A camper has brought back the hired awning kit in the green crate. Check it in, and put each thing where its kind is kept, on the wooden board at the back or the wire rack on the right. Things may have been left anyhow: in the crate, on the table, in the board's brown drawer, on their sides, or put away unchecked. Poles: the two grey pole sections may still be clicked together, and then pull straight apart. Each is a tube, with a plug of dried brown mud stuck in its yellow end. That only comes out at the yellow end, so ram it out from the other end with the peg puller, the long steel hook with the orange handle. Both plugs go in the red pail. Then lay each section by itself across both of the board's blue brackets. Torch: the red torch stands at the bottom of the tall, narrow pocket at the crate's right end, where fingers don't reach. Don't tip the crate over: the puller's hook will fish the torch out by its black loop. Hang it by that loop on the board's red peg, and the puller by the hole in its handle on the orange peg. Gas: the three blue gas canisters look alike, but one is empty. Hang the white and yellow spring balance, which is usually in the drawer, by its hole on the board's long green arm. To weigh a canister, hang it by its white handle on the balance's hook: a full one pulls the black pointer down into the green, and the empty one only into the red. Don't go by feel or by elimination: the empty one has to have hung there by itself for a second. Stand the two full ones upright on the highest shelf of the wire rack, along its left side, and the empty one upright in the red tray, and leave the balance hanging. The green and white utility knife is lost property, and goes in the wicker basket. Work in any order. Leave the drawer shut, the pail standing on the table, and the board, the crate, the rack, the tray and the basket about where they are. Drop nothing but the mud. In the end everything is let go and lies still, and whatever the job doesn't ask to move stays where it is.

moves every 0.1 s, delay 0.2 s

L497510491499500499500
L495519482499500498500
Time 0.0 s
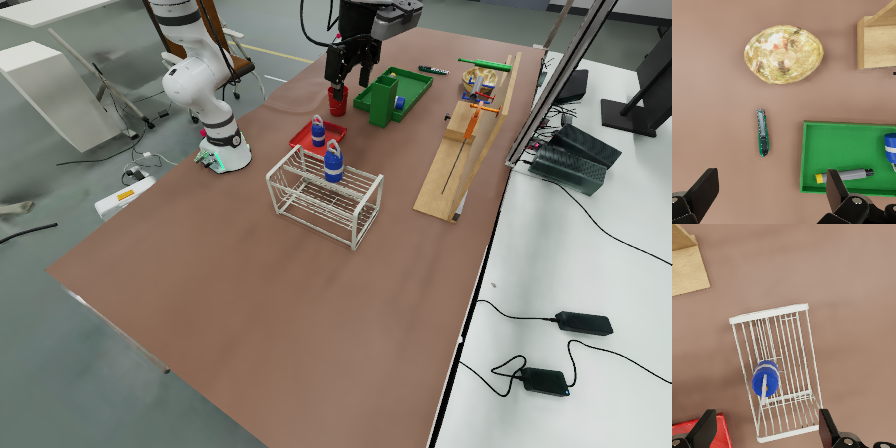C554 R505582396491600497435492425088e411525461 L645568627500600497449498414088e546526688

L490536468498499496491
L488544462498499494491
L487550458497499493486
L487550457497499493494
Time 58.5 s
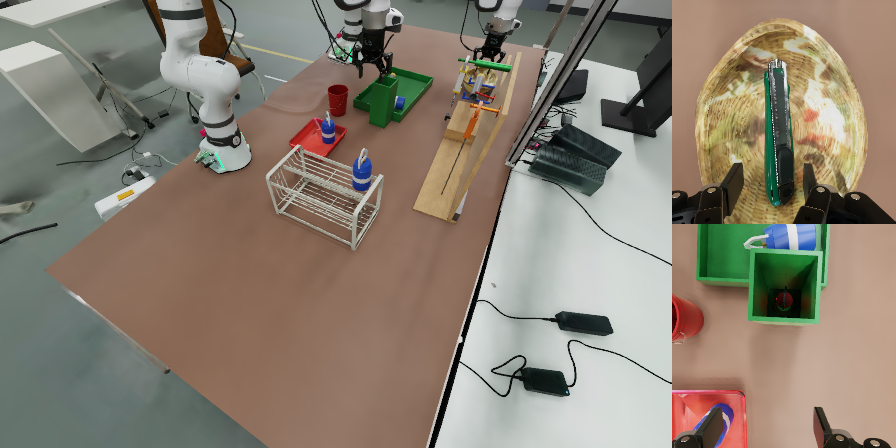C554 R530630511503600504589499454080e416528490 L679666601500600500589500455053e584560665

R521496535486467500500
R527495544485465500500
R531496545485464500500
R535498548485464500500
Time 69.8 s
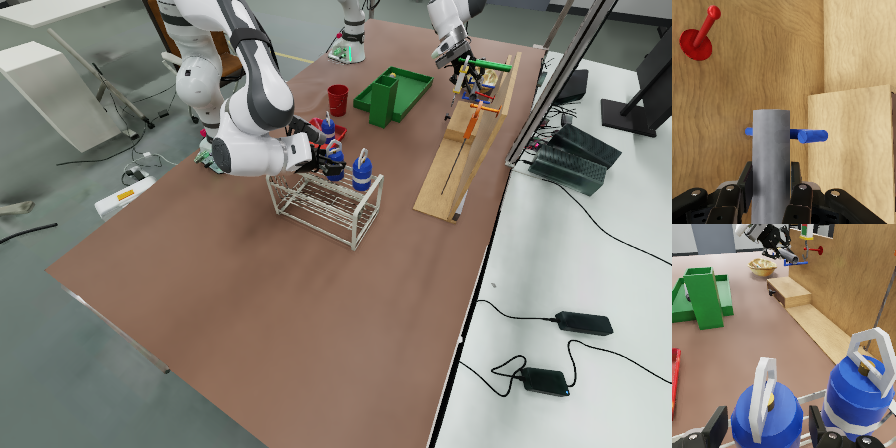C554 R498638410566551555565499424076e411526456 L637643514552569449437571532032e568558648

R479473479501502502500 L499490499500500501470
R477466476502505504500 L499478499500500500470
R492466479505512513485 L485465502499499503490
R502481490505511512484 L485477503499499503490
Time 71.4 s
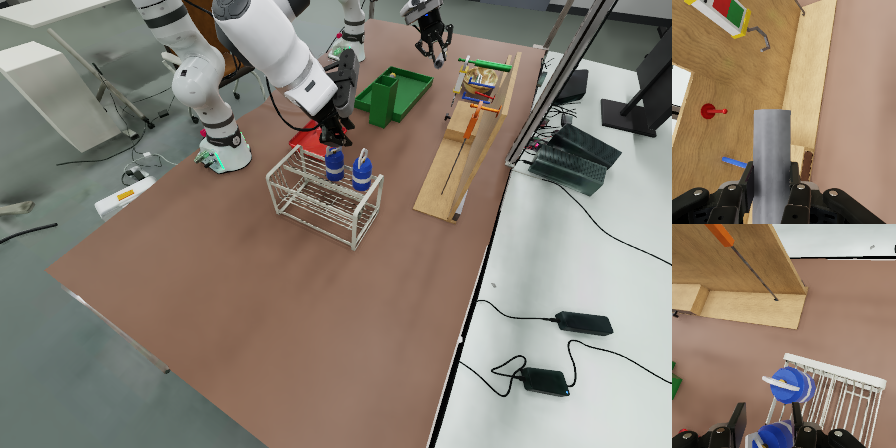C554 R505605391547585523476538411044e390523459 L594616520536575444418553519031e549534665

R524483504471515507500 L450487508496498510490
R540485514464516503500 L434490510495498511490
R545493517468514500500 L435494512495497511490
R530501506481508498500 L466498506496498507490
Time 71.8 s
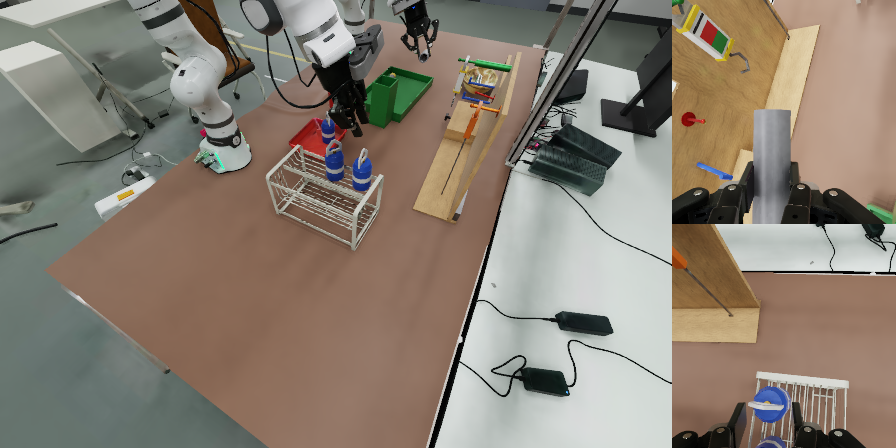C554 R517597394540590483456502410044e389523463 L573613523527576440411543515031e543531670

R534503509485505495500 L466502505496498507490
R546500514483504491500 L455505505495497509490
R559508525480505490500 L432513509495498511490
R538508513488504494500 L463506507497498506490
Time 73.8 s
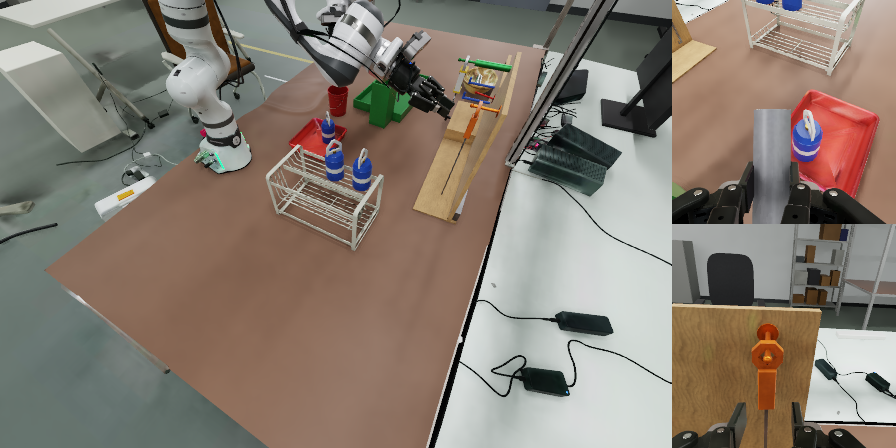C554 R573604416580534451449496414044e424529463 L501635532502568427400501499030e531531664

R502501502 L496514487
R501500501 L500501493
L501498497
L500498499
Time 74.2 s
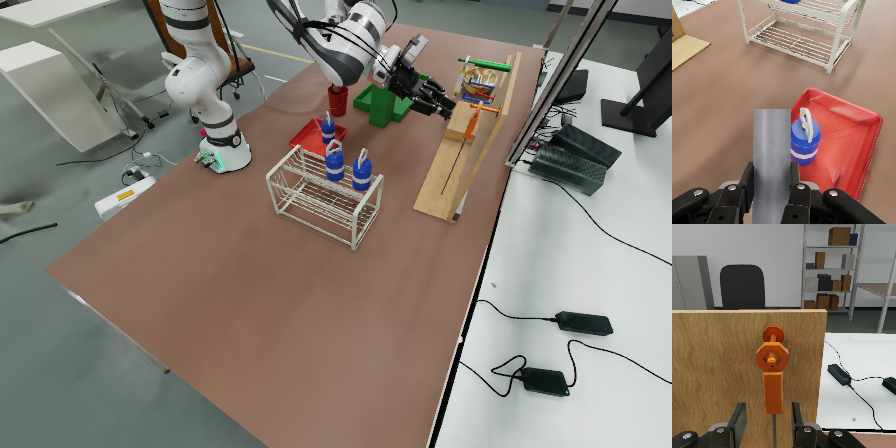C554 R574604417584531455453500412044e425530462 L500642528501568427400499498030e533534658

L500498499
L500498499
L500498499
hold
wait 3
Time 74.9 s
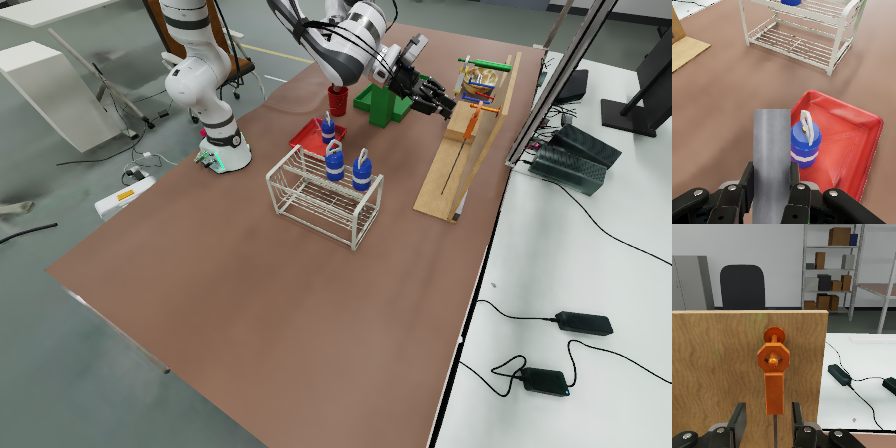C554 R574604417584532455453500412044e427531462 L500641527501568426400499498030e533535658

R509506494
R519512488
R527517485
R529515486500500500500
R522509490
R517507492
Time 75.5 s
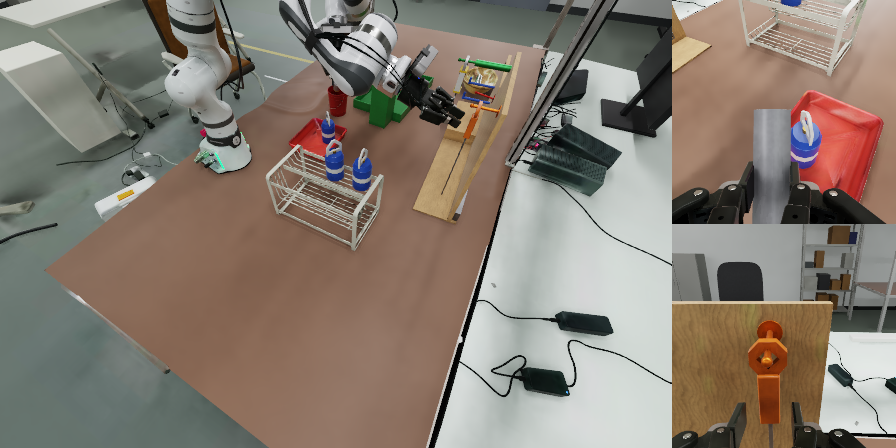C554 R583610411583532454452500412044e434535459 L500641527501568426400499498030e533535658

R507503496
R503500499
hold
hold
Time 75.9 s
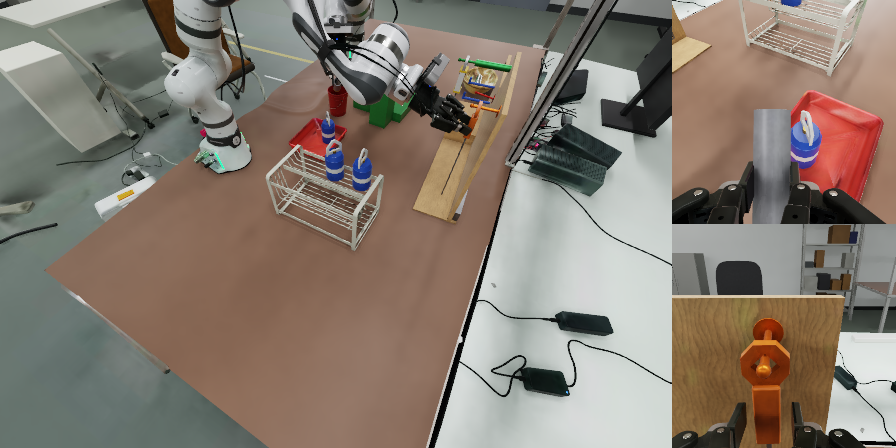C554 R588612409583532454452500412044e439539457 L500641527501568426400499498030e533535658

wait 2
R499499500500500500460
R499500500500500500460
R500501500500500501460
R501501499500500501469
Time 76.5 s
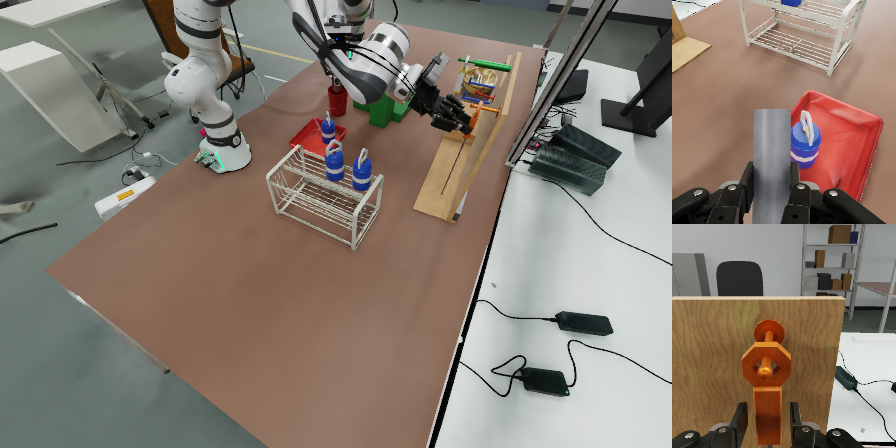C554 R588612409583532454452500412031e439539457 L500641527501568426400499498030e533535658

R501500499500500500477
R502501499500500500477
R498498501500500500477
R495495503
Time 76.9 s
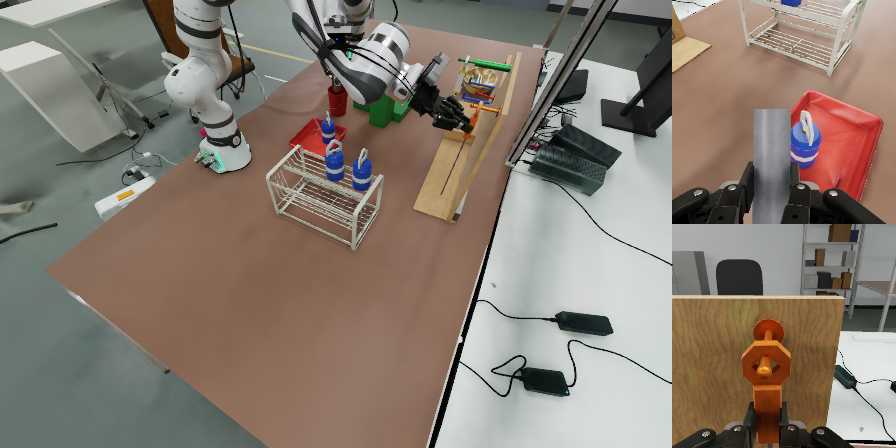C554 R588612409583532454452499412022e438538457 L500641527501568426400499498030e533535658

R485495507
R479497511
R476499512
R477498511501501500490
R469493513506507503490
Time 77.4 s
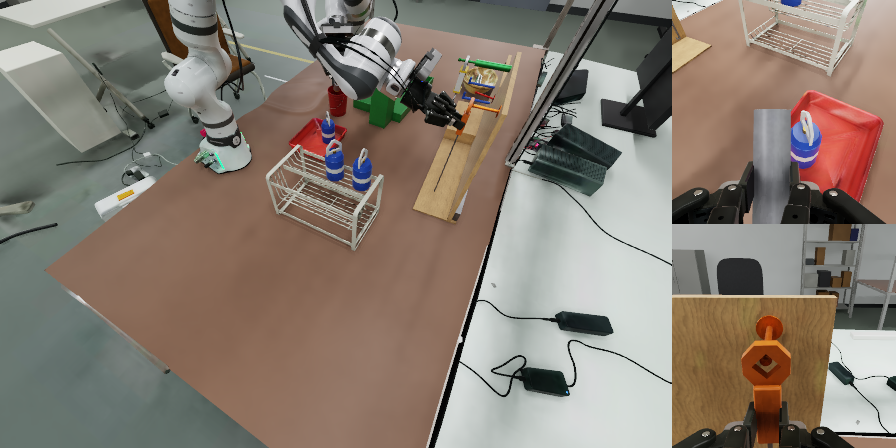C554 R580610413583533455452499412022e432534460 L500641527501568426400499498030e533535658

R460488516511513507490
R458485518511515508490
R465491513509512507490
R465493513510512508490
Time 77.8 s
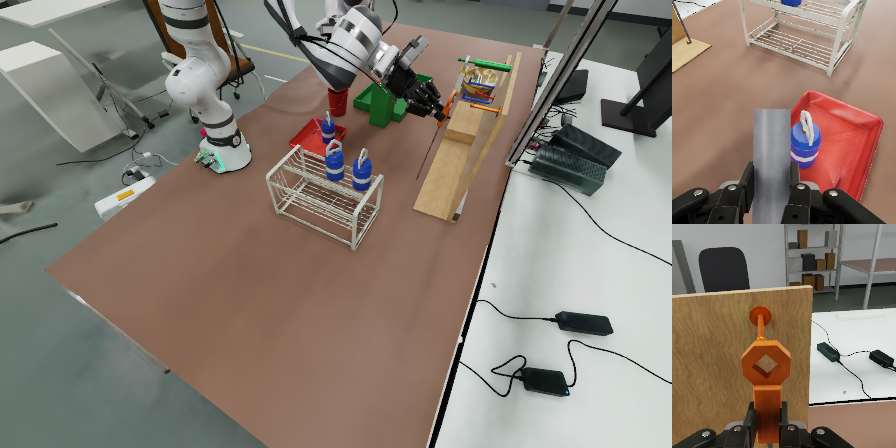C554 R567606419574544449440507420022e420528464 L500641527501568426400499498030e533535658

R473494511509510506490
R465488514510512507490
R472493511508509506490
R461489516511512509490
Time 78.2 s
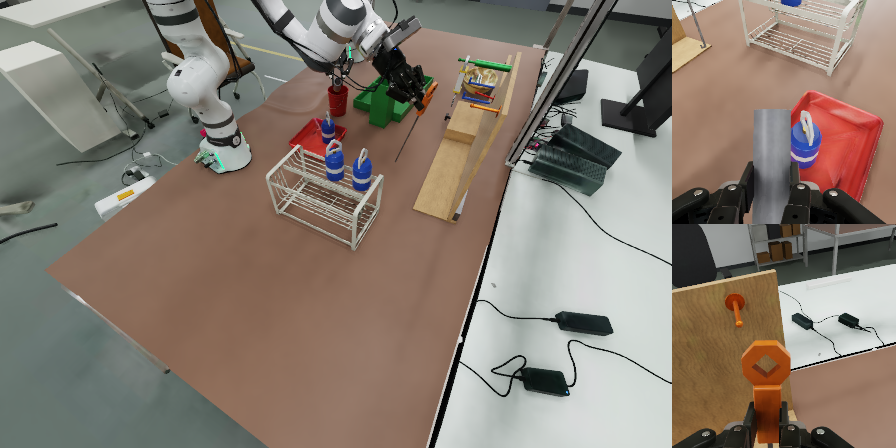C554 R554603424561557445427512433022e407524468 L500641527501568426400499498030e533535658

R452487520515517510490
R440482528518519513490
R441479528517519511490
R444483522517519511490
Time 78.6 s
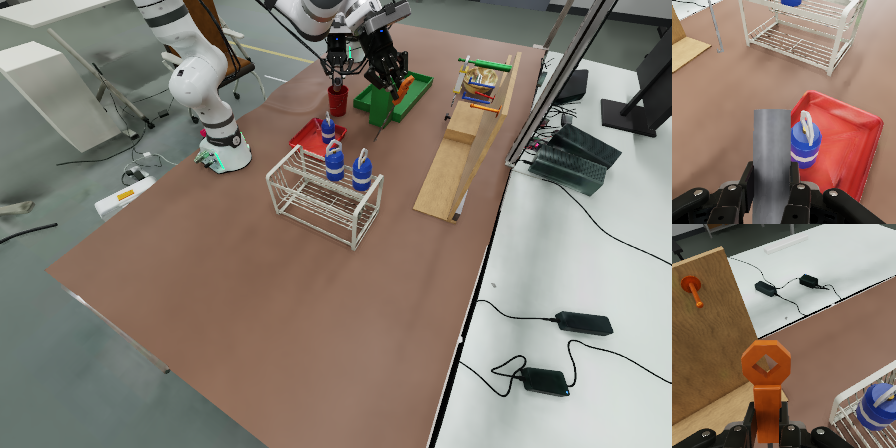C554 R537599430542573446414513450022e395522471 L500641527501568426400499498030e533535658

R446484524517519512490
R445481526518519512490e484502507
R453486527515517509490e488502507
R462495528512514507490
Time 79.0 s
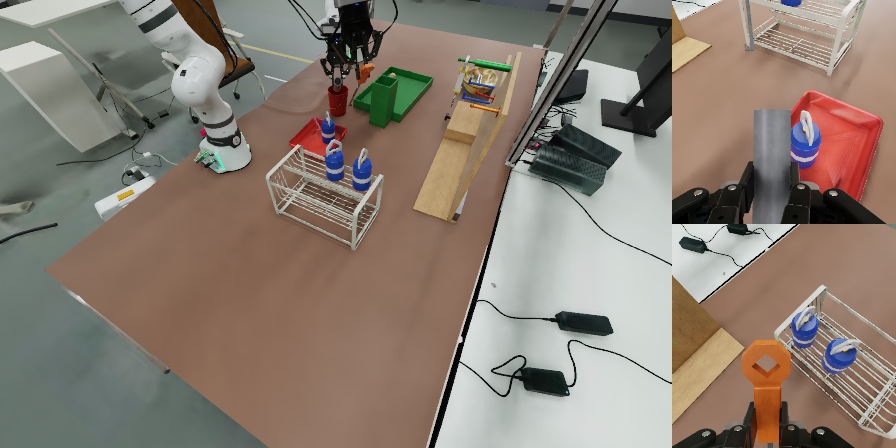C554 R510590443512592462401506484022e382523473 L500641527501568426400499498030e533535658

R478508529507508505490
R489512528503503503490
R497513521
R499510515
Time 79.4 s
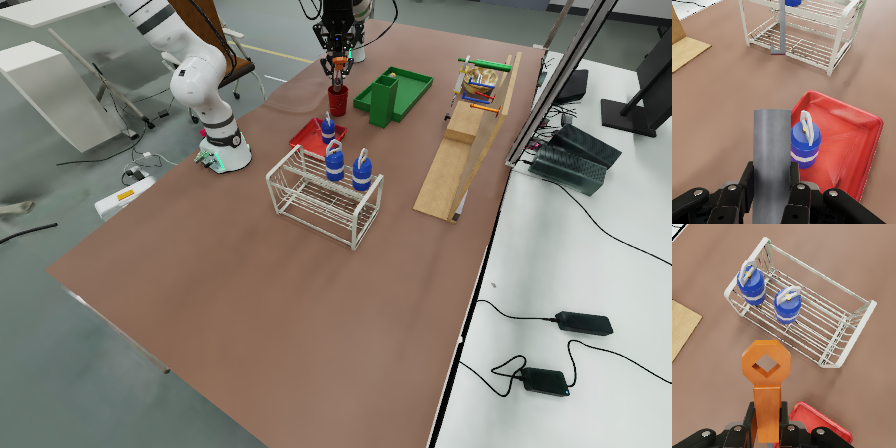C554 R499591453500596472400499497022e379523475 L500641527501568426400499498030e533535658

R501504506
hold
hold
hold
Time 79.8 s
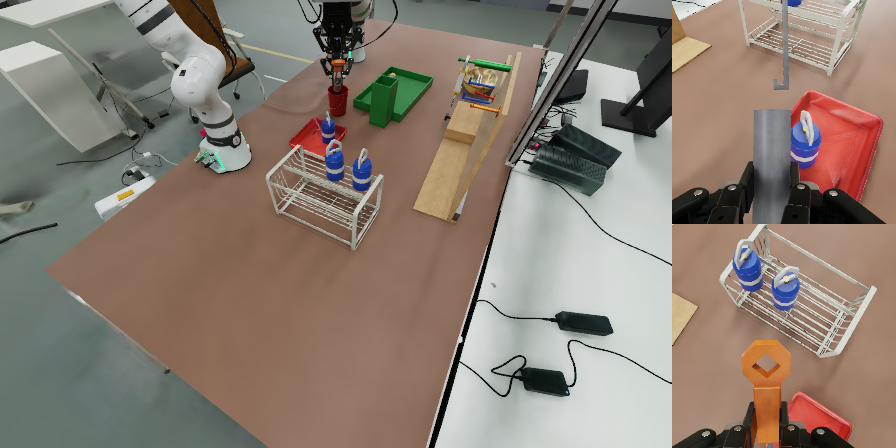C554 R499594458500596472400499497022e379523475 L500641527501568426400499498030e533535658

R502498502
R503497504
R504497506
R503499506
R503500507
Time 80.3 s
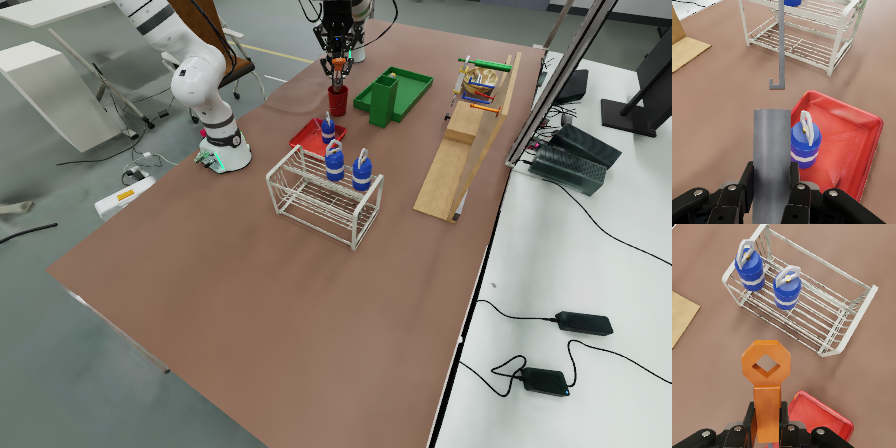C554 R500593459500596472400500497022e379523475 L500641527501568426400499498030e533535658

R502500506
R501501506
R501503505
R501504505
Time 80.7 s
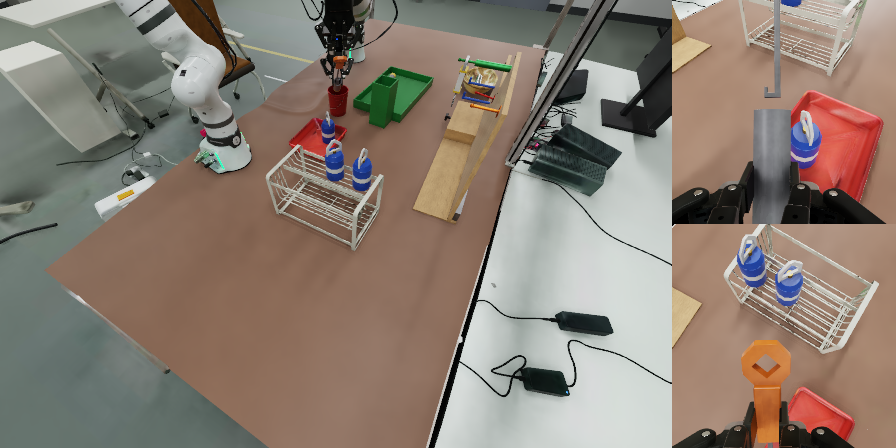C554 R500593462500596472400499497022e380523475 L500641527501568426400499498030e533535658

R501505506
R501505506
R501504505
R501504505
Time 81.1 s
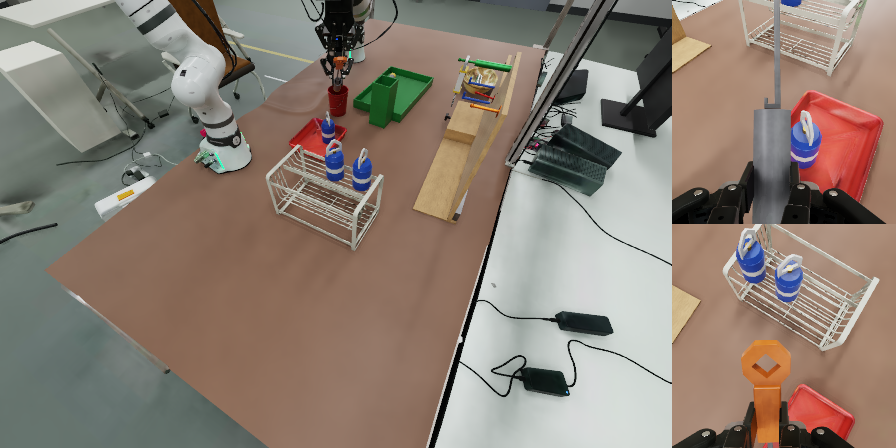C554 R500595464500596472400499497022e380523475 L500641527501568426400499498030e533535658

R501504506
R501504506
R501504506
R501504505
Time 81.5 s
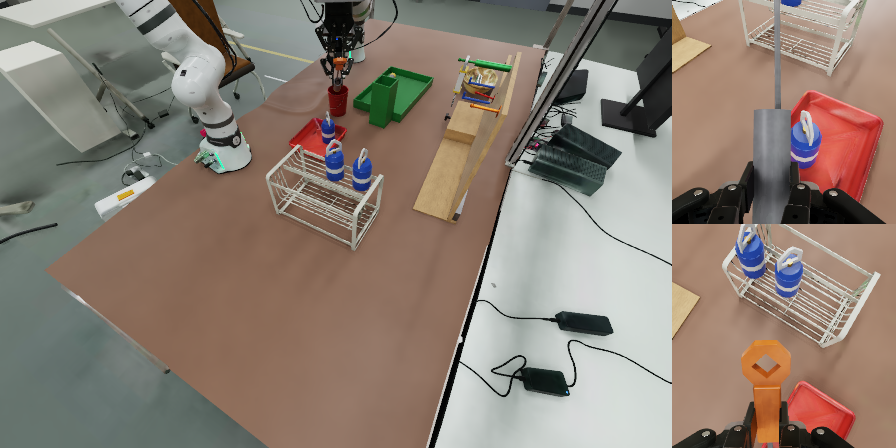C554 R500597467500596472400499497022e380523476 L500641527501568426400499498030e533535658

R501505506
R501504506
R501504506
R501504505
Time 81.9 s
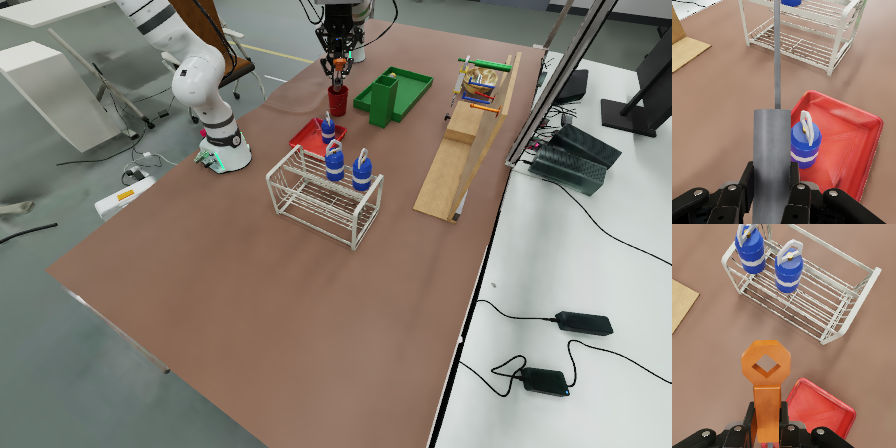C554 R500598469500596472400499497022e380523476 L500641527501568426400499498030e533535658

R501505505
R501505506
R501504506
R501502503
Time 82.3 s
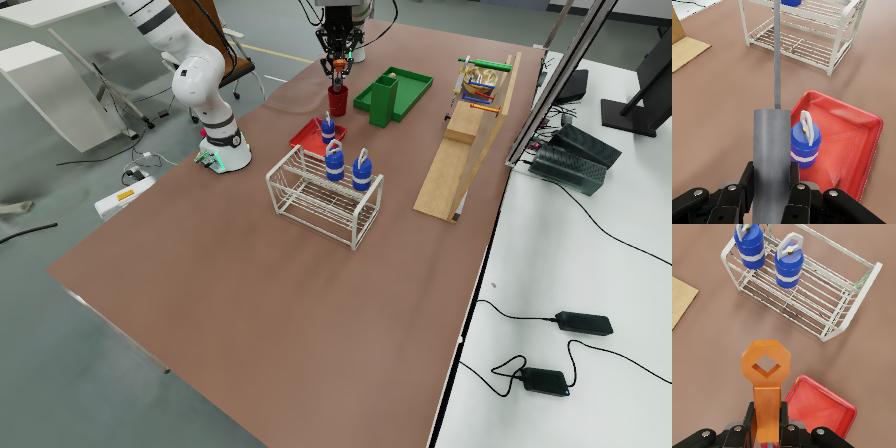C554 R500600471500596472400499497022e381523476 L500641527501568426400499498030e533535658

hold
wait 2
R501509511
R501517521501499501490
R500526533
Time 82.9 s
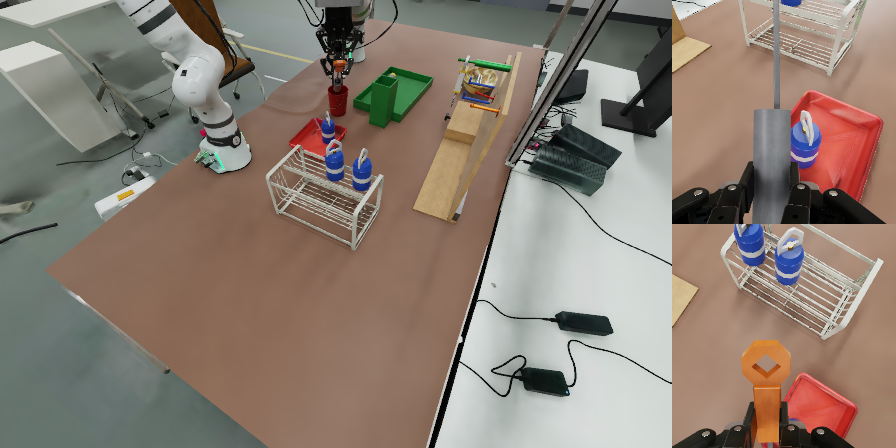C554 R500601472500596473400499497022e382523476 L500641527501568426400499498030e533535658

R500529536501499501490
R500525534501498501490
R500521528
R500515522500499501490
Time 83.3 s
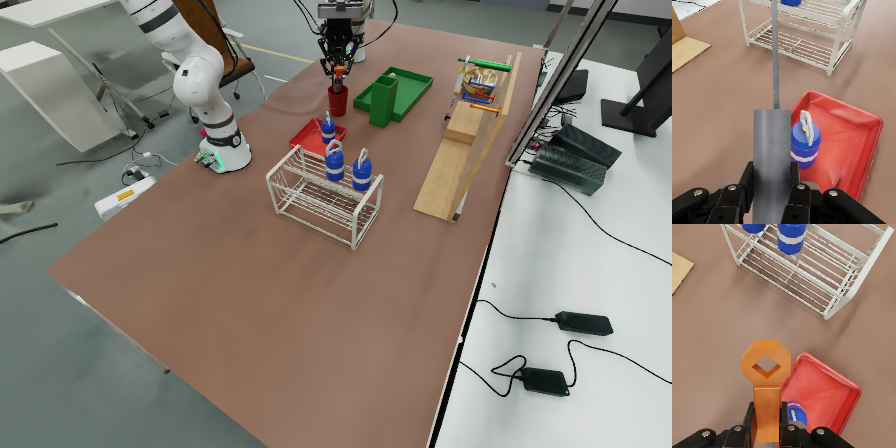C554 R501612487499597474400498495022e386522477 L500641527501568426400499498030e533535658

R499515522500499501490
R500513520500499501490
R500510517500499501490
R500505510
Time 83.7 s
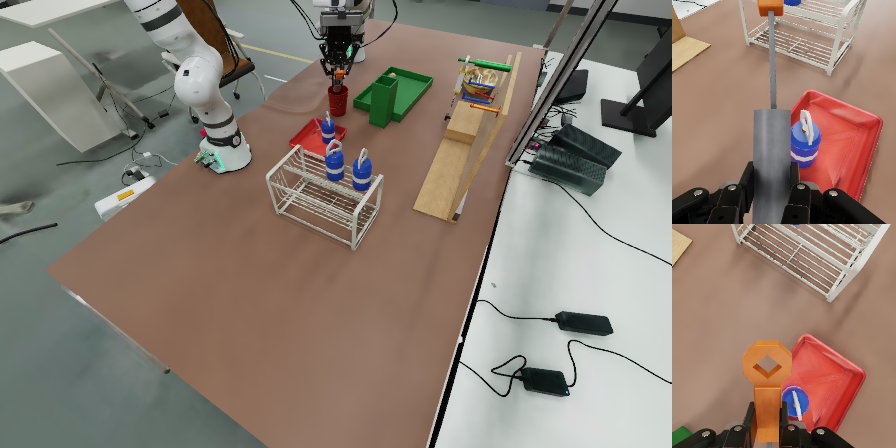C554 R501618496498597474400497493022e390522478 L500641528501568426400499498030e533535658

R499501503
R499495493
R499491487
R499488484
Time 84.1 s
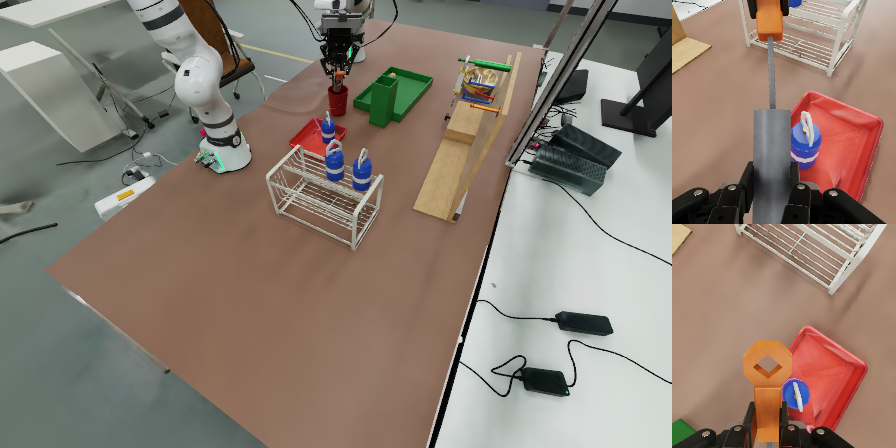C554 R501620498498597474400496493022e391522478 L500641527501567426400499498030e533535658

R499489485
R499485479
R498480470
R497474462500501499490
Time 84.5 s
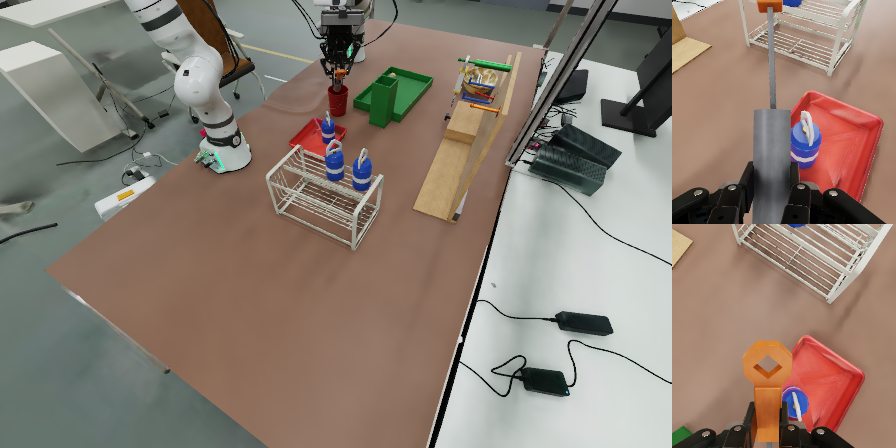C554 R501615492498597474400496493022e389522477 L500641527501567426400499498030e533535658

R497473461500502499490
R498472460499502499490
R498472460
R498473462500501499490
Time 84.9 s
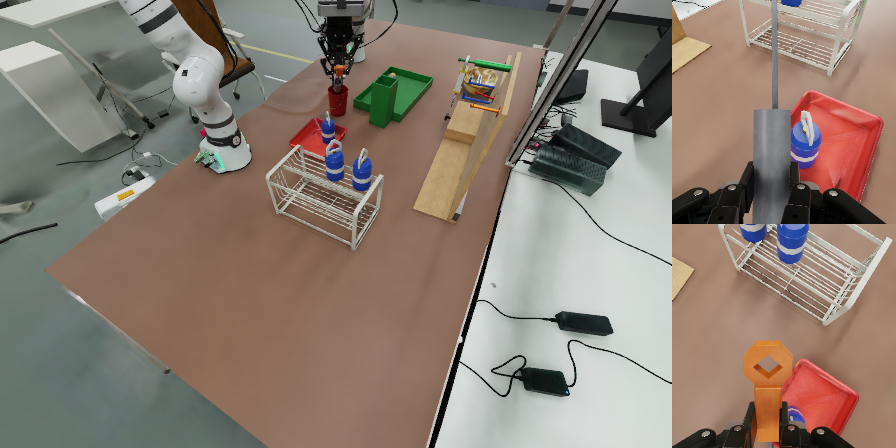C554 R500604474499597474400498496022e383523476 L500641527501568426400499498030e533535658

R498474462
R498477467
R499480471
R499486480
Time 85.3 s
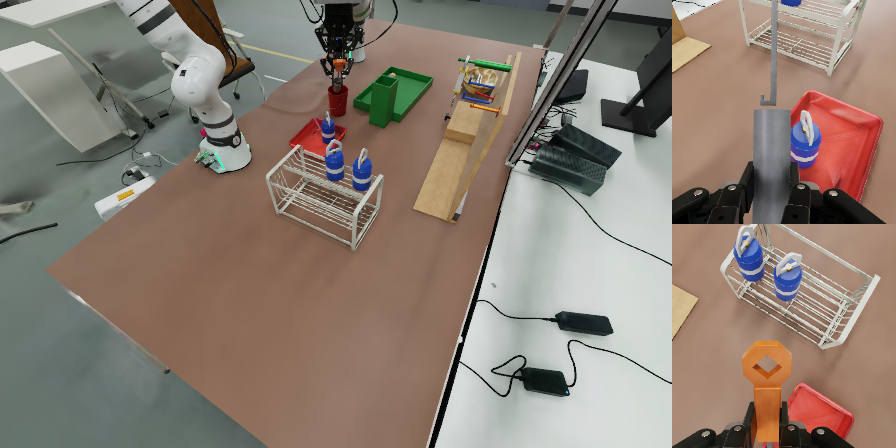C554 R500594461500597475400499497022e380523475 L500641527501568426400499498030e533535658

R499489485499500500490
R499495494
R499498498
hold
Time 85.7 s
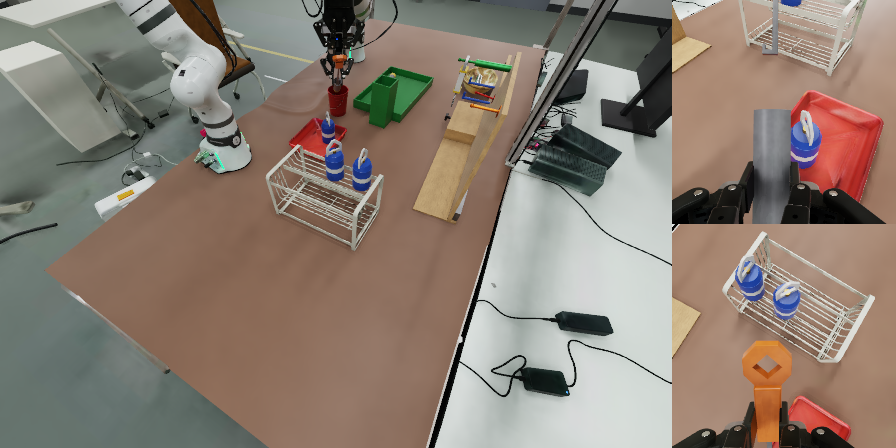C554 R500589453500597474400499498022e380523474 L500641527501568426400499498030e533534658

hold
L500489505
L501478511
L519466513501501496490
L535465511503501492490
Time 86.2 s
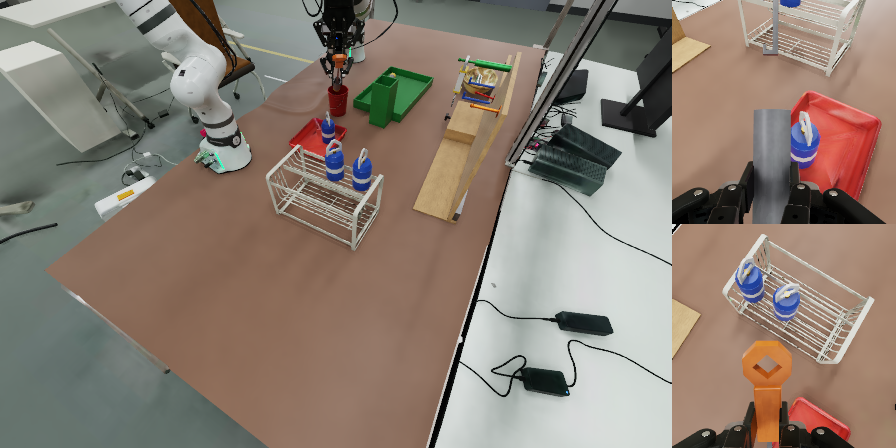C554 R500589453500597474400499497022e380523474 L500637529500567426400499499030e532533662

L549473502505501491490
L534488500504501493490
L538488497504501492490
L525490498502501494490
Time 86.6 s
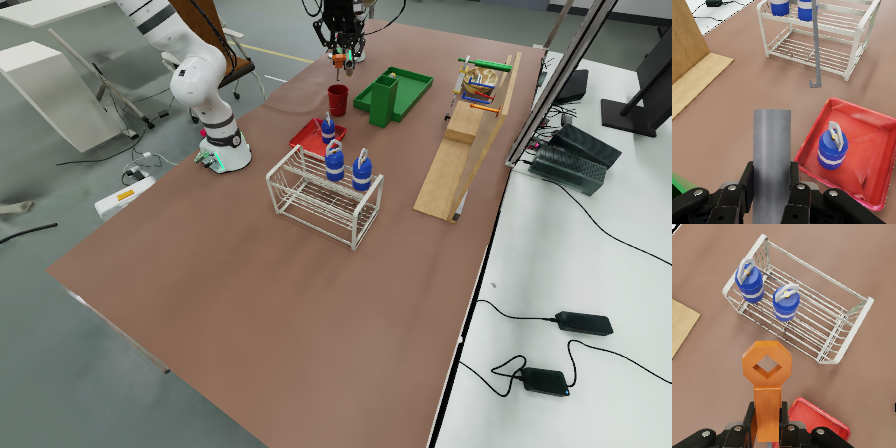C554 R500589453500597474400499497022e380523474 L516626530507570429401510500030e531528671

L541483497503501492490
L551482496504502489490
L567477493505501487490
L565478493505502487490
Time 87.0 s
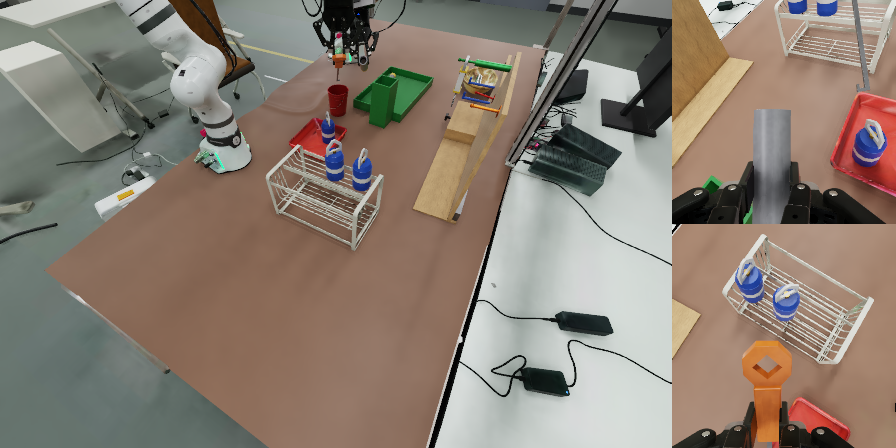C554 R500589453500597474400499497022e380523474 L533619527515571431403523503030e532527673

L560486492506502487490
L562489491505502487490
L566496490505502487490
L566500490505502487490
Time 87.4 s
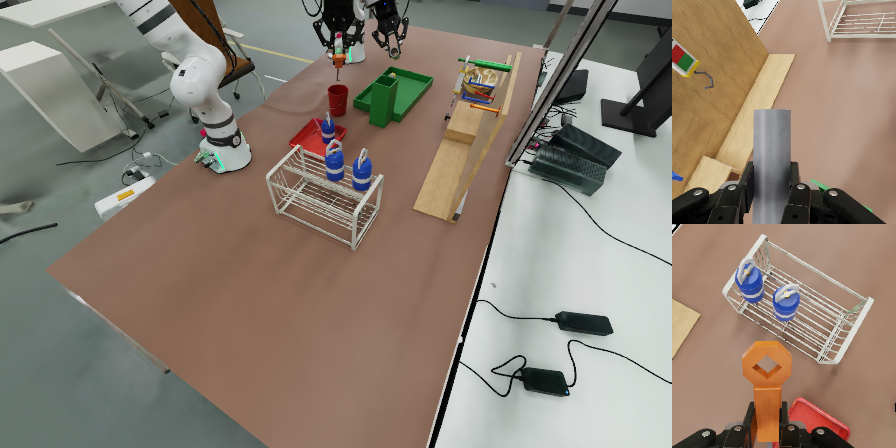C554 R500589453500597474400499497022e380523474 L557612525526572435408539507030e535527674

L565506490505502487490
L564509489504502486490
L564517490504502487490
L563519489504502487490
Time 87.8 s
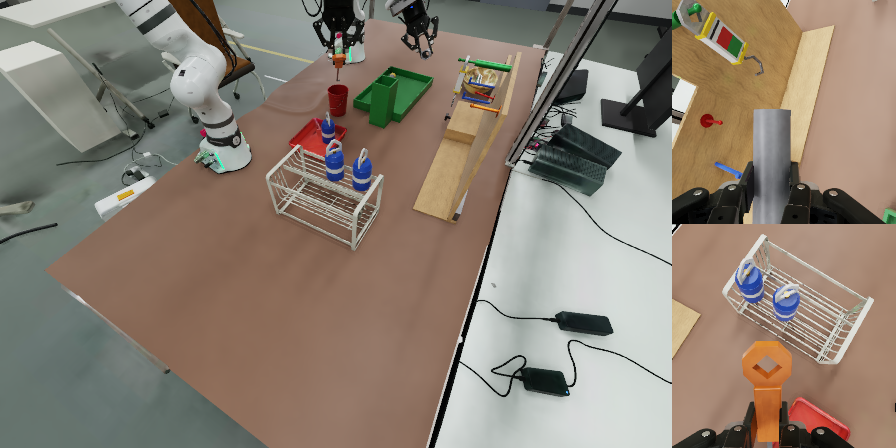C554 R500589453500596474400499497022e380523474 L589614520539569440420558514030e545533666

L562522490504502487490
L561522489504501487490
L559523489504501487490
L558522489503502488490
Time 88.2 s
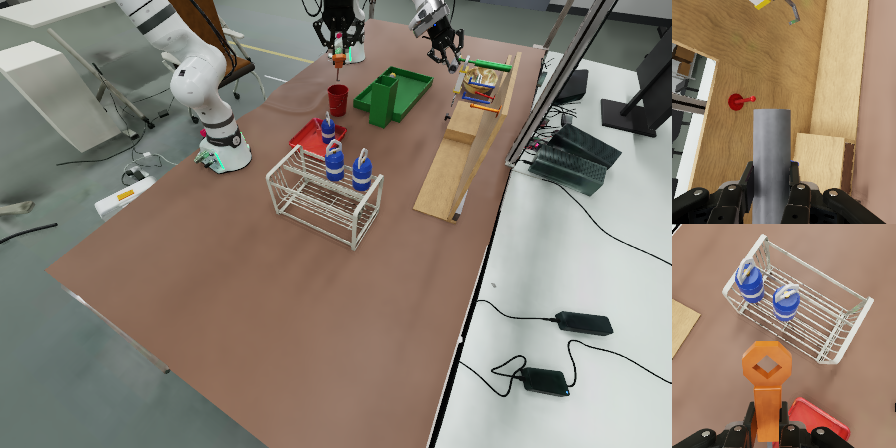C554 R500589453500596474400499497022e380523474 L616623517550565443432571521030e555542657

L549517491502502490490
L541513493502501491490
L526508494502500493490
L518505495501500496490
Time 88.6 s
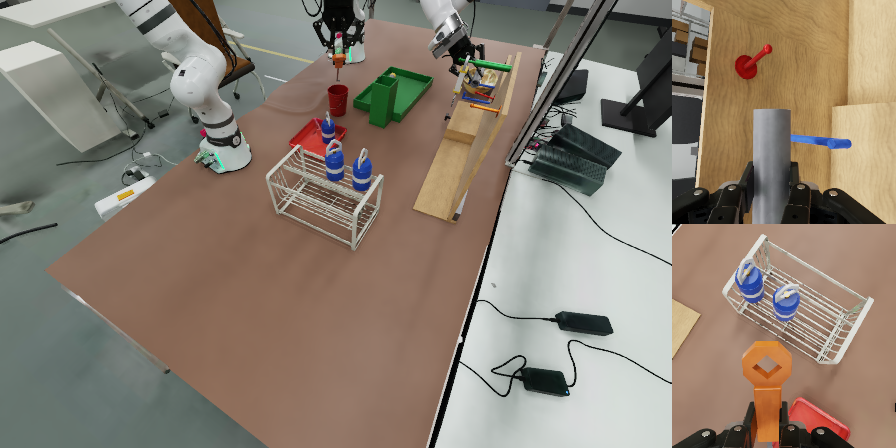C554 R500589453500596474400499497022e380523474 L637632514558559445444579526030e563553649

L509502498
L504500501
L499499500
hold
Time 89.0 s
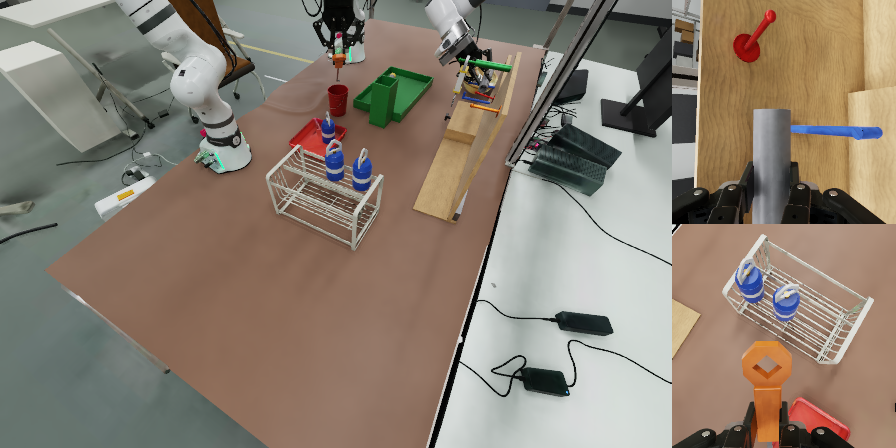C554 R500589453500596474400499497022e380523474 L642634513560558445447580526030e565557647

hold
hold
hold
hold
